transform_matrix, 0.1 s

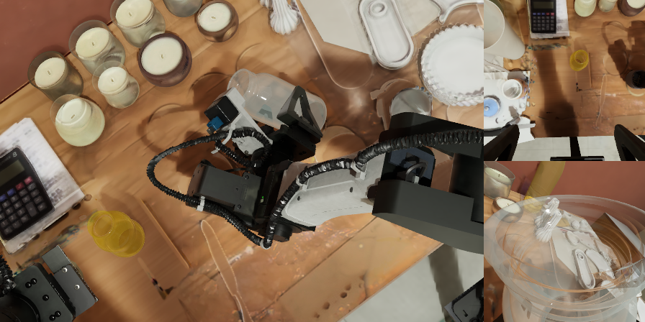R 383 -107 132, 73 -65 -22, -42 -68 60, 66. L 284 257 316, 46 -2 -89, -4 -100 0, 93. Camera 6 10 919, 40 -3 -92, -55 -80 -22
right matrix: 0.543 -0.420 0.727 0.383 0.347 -0.677 -0.649 -0.107 0.765 0.605 -0.222 0.132; gripper: 0.066
left matrix: 0.886 -0.036 0.462 0.284 -0.031 -0.999 -0.017 0.257 0.462 0.000 -0.887 0.316; gripper: 0.093

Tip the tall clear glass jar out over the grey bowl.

right matrix: 0.378 -0.590 0.713 0.396 0.108 -0.737 -0.668 -0.143 0.919 0.330 -0.215 0.128; gripper: 0.025
left matrix: 0.886 -0.036 0.462 0.284 -0.032 -0.999 -0.018 0.257 0.462 0.001 -0.887 0.316; gripper: 0.094
